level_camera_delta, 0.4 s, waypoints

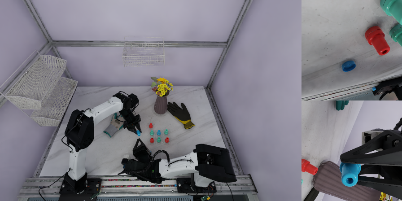R -47 735 308, -19 28 94, -40 -90 19, 40. L -65 757 388, 43 83 -36, 90 -35 27, 24. Camera 866, 1 77 64, 100 -1 0

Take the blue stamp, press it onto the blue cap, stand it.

R498497502503501498499 L502493497499500499476
